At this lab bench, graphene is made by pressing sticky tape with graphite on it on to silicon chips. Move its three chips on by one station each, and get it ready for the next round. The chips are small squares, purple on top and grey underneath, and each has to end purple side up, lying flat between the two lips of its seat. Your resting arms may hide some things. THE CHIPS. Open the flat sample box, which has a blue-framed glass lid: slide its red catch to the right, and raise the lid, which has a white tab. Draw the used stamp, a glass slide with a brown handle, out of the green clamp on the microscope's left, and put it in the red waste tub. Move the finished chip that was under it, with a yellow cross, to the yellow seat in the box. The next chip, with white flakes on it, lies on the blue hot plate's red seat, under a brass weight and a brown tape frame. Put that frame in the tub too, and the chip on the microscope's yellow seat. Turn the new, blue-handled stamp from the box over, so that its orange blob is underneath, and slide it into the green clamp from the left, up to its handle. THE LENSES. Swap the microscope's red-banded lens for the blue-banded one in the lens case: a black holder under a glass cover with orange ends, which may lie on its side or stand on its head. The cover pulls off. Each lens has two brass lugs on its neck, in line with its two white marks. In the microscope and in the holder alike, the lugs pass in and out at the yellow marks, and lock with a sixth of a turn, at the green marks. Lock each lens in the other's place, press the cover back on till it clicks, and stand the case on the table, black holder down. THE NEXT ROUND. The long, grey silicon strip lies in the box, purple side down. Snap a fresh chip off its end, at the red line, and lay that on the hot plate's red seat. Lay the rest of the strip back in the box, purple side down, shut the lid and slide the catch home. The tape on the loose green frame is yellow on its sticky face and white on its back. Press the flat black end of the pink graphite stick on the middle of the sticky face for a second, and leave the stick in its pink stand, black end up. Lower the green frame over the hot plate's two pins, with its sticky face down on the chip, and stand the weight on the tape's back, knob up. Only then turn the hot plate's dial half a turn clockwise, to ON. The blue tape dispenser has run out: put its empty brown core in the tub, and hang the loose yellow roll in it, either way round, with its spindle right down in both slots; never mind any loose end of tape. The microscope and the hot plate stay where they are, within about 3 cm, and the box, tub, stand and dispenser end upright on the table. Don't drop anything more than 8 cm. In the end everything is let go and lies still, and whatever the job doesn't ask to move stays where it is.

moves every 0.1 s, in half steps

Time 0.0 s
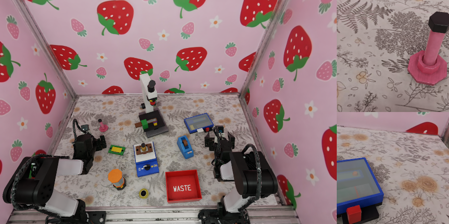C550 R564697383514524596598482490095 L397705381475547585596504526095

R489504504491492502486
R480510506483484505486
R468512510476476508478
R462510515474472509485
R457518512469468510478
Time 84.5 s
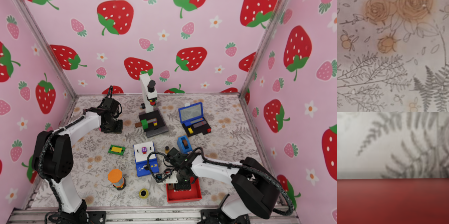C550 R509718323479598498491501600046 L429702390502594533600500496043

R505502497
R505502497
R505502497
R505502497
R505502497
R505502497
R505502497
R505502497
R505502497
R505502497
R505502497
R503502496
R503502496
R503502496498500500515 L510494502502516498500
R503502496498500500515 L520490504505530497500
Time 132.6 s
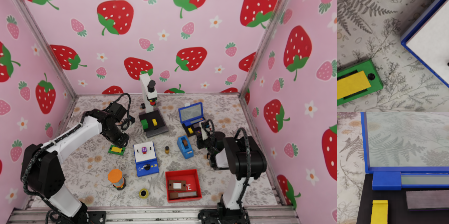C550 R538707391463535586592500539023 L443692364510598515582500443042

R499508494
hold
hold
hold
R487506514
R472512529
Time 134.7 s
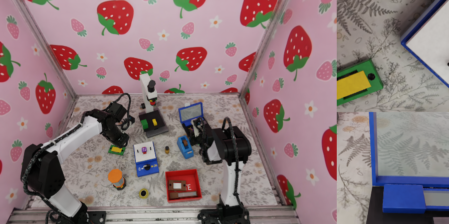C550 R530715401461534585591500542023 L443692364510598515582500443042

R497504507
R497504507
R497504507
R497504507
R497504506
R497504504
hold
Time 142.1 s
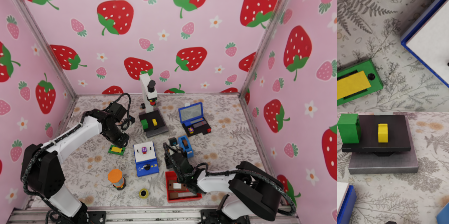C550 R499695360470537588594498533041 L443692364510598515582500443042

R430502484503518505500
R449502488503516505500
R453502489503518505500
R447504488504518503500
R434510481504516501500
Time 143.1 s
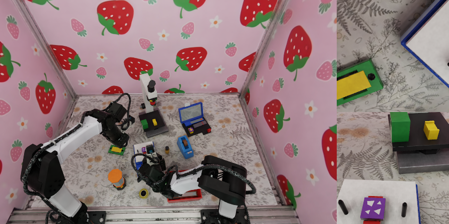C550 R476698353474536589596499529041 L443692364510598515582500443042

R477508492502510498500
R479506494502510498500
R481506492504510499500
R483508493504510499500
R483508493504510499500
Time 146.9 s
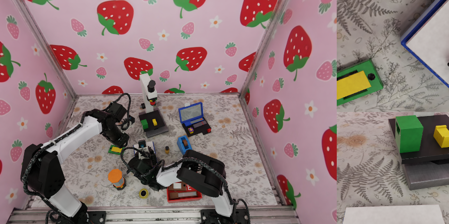C550 R467702363481534592598498521041 L443692364510598515582500443042

R491520517
R493514517
R491512513
R492512511
R492518509
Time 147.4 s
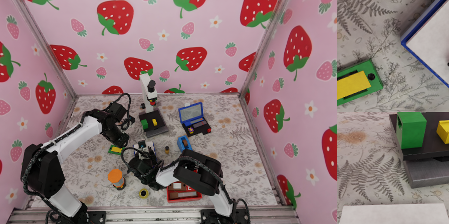C550 R467705364481534592598498521041 L443692364510598515582500443042

R494516509
R495510507
R497506507
R497504507
R497506507
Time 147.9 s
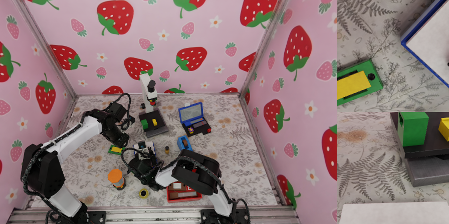C550 R467706364481534592598499521041 L443692364510598515582500443042

R497506507
R497506507
R497506507
R497506507
R499506506
R499504504
hold
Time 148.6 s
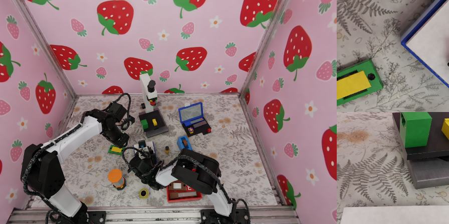C550 R466706365479534592597500523041 L443692364510598515582500443042

hold
R502504498
R502504498
R502504498
R502504498
R502504498
R502504498
R502504498
R502504498
R502504500
R502504498
R502504498
R502502500
R502502500
R502504498
R502502500
R502502500
R504502501
R502502500
R504502501498500500495
R502502500498500500495
R504502501500500500490
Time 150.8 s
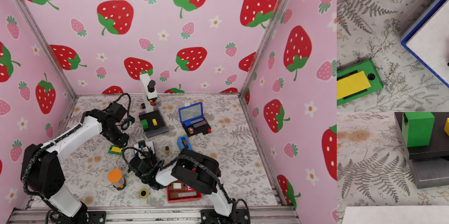C550 R466706365478535591597500523035 L443692364510598515582500443042

R504502499500502498490
R504502499500502498490
R504502499500502498490
R504502499500502498490
R504502499500502498490
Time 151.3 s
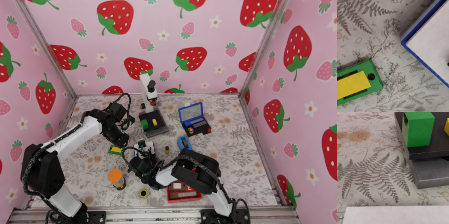C550 R466706365478535591597500523023 L443692364510598515582500443042

R504502499500502498495
R504502499500502498495
R504502499500502498495
R504502499500500498505
hold
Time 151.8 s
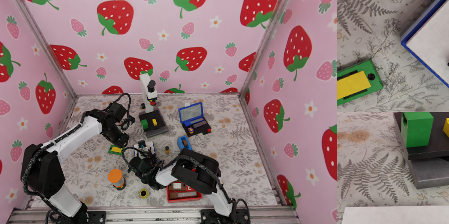C550 R466706365479534591597500523023 L443692364510598515582500443042

hold
hold
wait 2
R502484498
R502464498
R502446500
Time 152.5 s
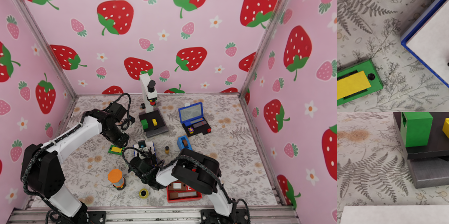C550 R466706365479535591597499523023 L443692364510598515582500443042

R502430500
R506426522501498504500
R512430543501496506500
R522446567501492506500
R525458580501486506500
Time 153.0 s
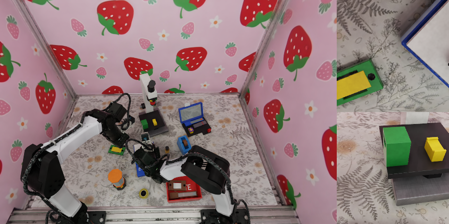C550 R472700372481537591597495522023 L443692364510598515582500443042

R517464570502482509500
R512466565504480511500
R506462562506478511500
R508464563506478511500
R498464542506482511500
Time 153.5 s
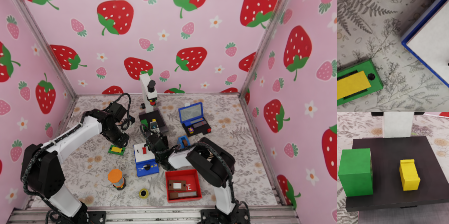C550 R480700386477538590596496526023 L443692364510598515582500443042

R492468533506482511500
R488470528504482511500
R490472531504484509500
R496472534506488509500
R490470531506488509500
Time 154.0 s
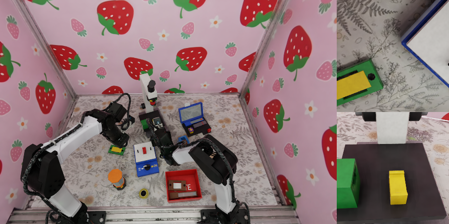C550 R483700390472538588595496531023 L443692364510598515582500443042

R485470526506488511500
R485472526506488511500
R486470528506490511500
R486468530508490510500
R483466525508492510500
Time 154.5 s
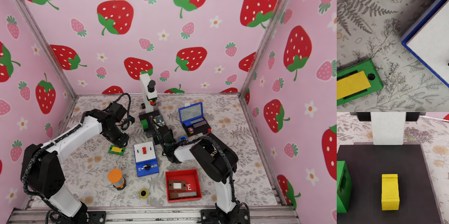C550 R485700393470539587594496534023 L443692364510598515582500443042

R480464521508492512500
R479464516508494512500
R481466515508494512500
R481466515508494512500
R481466515508494512500
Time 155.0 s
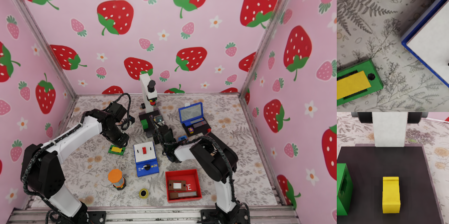C550 R484700394469539587594497535023 L443692364510598515582500443042

R483466515508496510500
R483466515508496510500
R483468515506496509500
R483468515506496509500
R483468515506496509500
R485468515506496509500
R485470513506496509500
R485470513506496509500
R485470513506496509500
R485470513506496509500
R485468513506496509500
R485472513506496509500
R488478508505498507500
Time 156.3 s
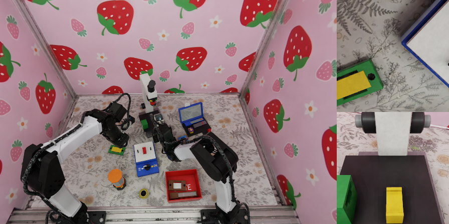C550 R483698395467537587593498536023 L443692364510598515582500443042

R493484507503498505500
R493486505503498505500
R493486505503498505500
R493488505
R493488505
R493488505
R493488505
R493488505
R495490505
R497492504
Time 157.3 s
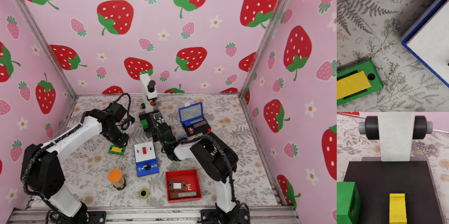C550 R482696395466535587593499537023 L443692364510598515582500443042

hold
hold
hold
R494506519
R487510536
R482516550
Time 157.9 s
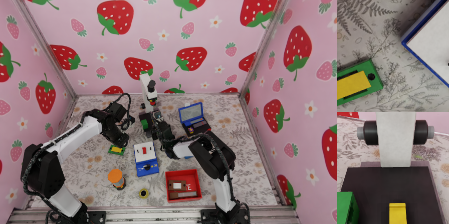C550 R481697399466534588593500536023 L443692364510598515582500443042

R483518546
R486516532
R489516524
R490516520
R492516519
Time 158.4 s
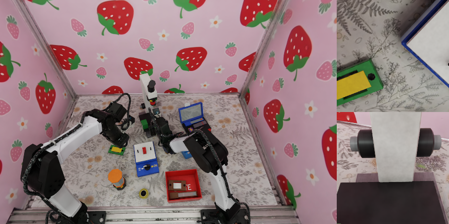C550 R478699406465533588593501536023 L443692364510598515582500443042

R495518515
R496520509
R497522506
R498526502
R500524500
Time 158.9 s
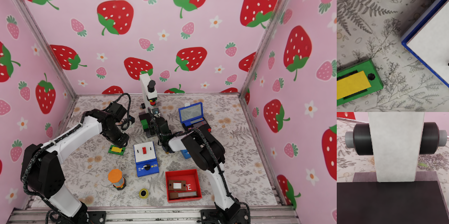C550 R477702409466534587593500537023 L443692364510598515582500443042

R500516500
R500506500
hold
hold
hold
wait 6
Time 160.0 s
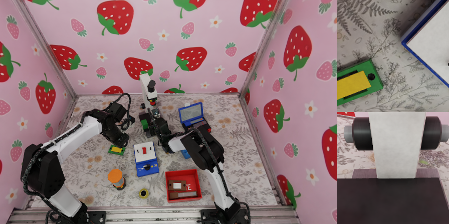C550 R477703409465534587593500537023 L443692364510598515582500443042

hold
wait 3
R500502500500500500533
R500502500500500500533
R500502500500500500519
hold
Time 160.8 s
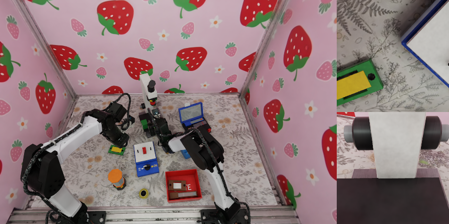C550 R477703409465534587593500537056 L443692364510598515582500443042

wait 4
R503488486
R505476473
R512470458
R516456450
R513444454
R504450466506502503500
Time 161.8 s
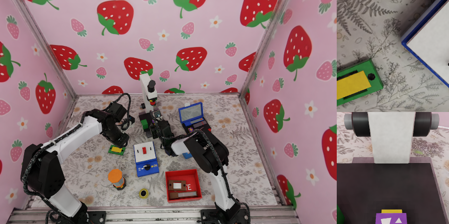C550 R480702403466536587593499537056 L443692364510598515582500443042

R504460470
R507470473
R510470471
R507464473
R505462473
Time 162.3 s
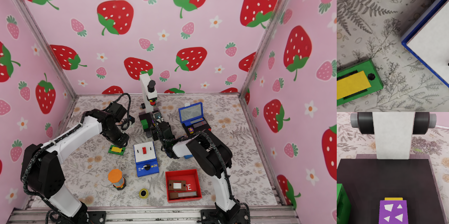C550 R482701400466536587593498537056 L443692364510598515582500443042

R505462473
R505464473
R504468478
R503472482
R503476486
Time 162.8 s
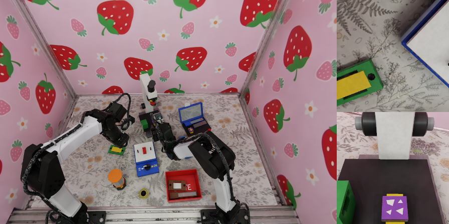C550 R482699397466536587593498537056 L443692364510598515582500443042

R502476488
R502476488
R502476488
R502476488
R502476488
R502476488
R500478490
R499488494
R501502496
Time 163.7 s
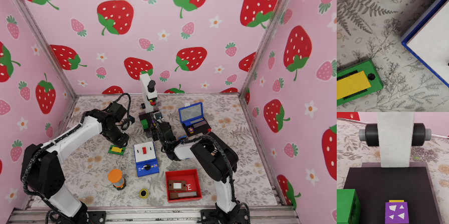C550 R482695396466533588593499537056 L443692364510598515582500443042

R503510496
R503510496
R503508496
R503508496
R503508496
R502508498
R502508498
R500506498
R500506498
R500506498
R500504498
R500504498
R500506498
R500504498
R500504498
R500504498
R519508496489512504495
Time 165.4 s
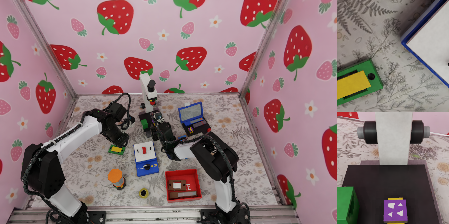C550 R483696396466534588593500536055 L443692364510598515582500443042

R536510493480524508495
R552510492475536514492
R560510493471542515495
R564514494468546516492
R564516494466548516494
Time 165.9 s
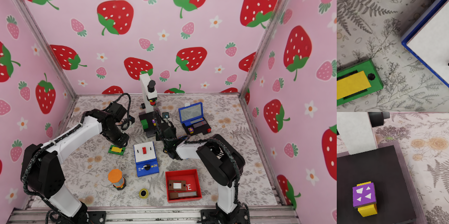C550 R491697394481545587598511515042 L443692364510598515582500443042

R564510496468548516492
R562506498470548517495
R565508500468550516500
R569510503469550514500
R570510507469550514500
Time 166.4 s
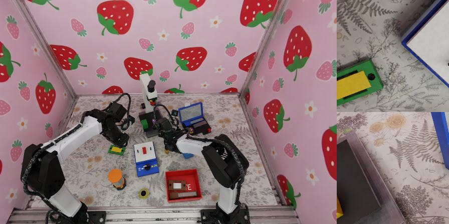C550 R500697393498560580596523485036 L443692364510598515582500443042

R568512507467550514500
R563514510467550514500
R559520509465550512500
R555536509461548511500
R556548507456546508500
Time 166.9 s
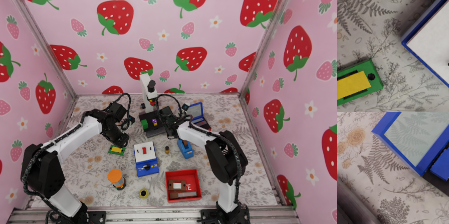C550 R509694398512571569584530454036 L443692364510598515582500443042

R553550510455546510500
R549544511455544512500
R547544511455544512500
R545544509455544514500
R536544495462532507500
